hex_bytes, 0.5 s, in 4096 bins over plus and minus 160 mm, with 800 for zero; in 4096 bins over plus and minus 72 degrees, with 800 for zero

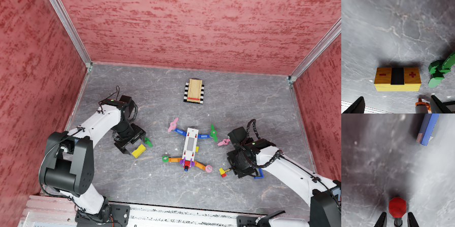R 277 807 170, 2 100 0, 33 0 -94, 24. L -143 773 249, 24 94 -24, 69 1 72, 75. Camera 827, 1 88 47, 100 -1 0

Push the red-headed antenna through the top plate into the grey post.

8027F6805802800803FFF800800800800800800369
